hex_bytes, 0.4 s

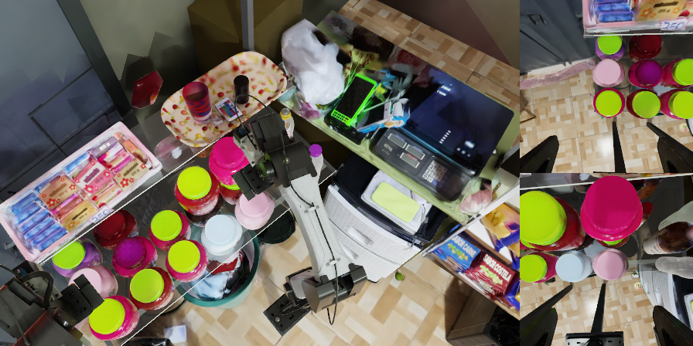R -7 844 424, -27 90 34, 79 1 62, 90. L -390 824 124, -32 87 37, 76 1 65, 92. Camera 1231, 0 89 45, 100 0 0

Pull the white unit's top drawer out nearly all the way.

6469B482E80580C8041C3800800800800800800000
